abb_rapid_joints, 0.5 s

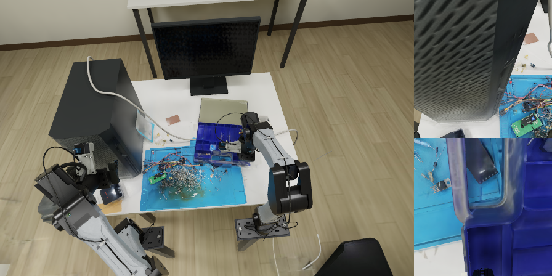R joints 4 86 61 -57 -8 -75, 282 -204 87, 13 15 -98, 98 -19 10, 5. L joints 41 39 65 -67 33 25, 189 292 299, 84 0 -55, 0 -100 0, 92. Camera -141 -42 931, 53 -2 -85, -8 -100 -3
T_ROB_R: MoveAbsJ [4.4,86.4,61.4,-56.9,-7.9,-74.6], vmax, fine, tool0;
T_ROB_R: g_MoveTo 5.1;
T_ROB_L: MoveAbsJ [41.3,38.8,65.2,-67.3,33.4,25.4], vmax, fine, tool0;
T_ROB_L: g_MoveTo 92.2;

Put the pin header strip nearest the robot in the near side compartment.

T_ROB_R: MoveAbsJ [3.7,96.6,63.6,-56.0,-10.1,-76.9], vmax, fine, tool0;
T_ROB_R: g_MoveTo 0.5;
